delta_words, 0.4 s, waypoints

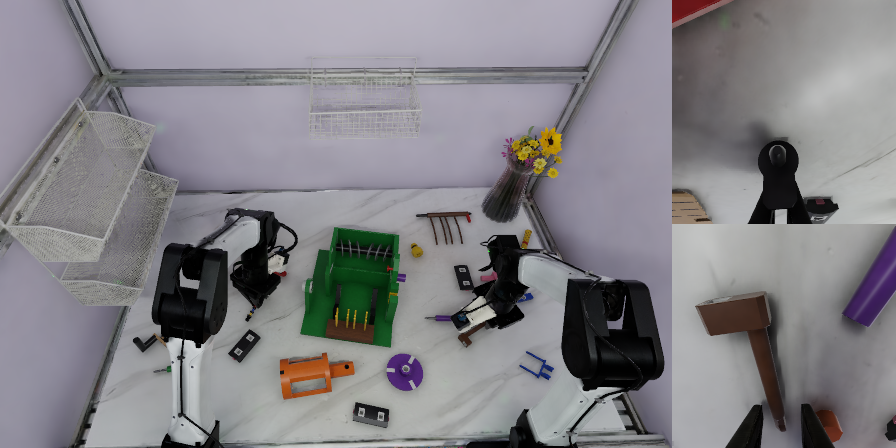R 361 857 416, -3 100 1, -40 -2 92, 25. L -190 854 461, -8 97 -22, 86 -4 -50, 9. Camera 878, 0 77 64, 100 0 0

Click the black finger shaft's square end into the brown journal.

R left 2 down 5 near 8 tipnear 1 open 1 L right 0 close 9
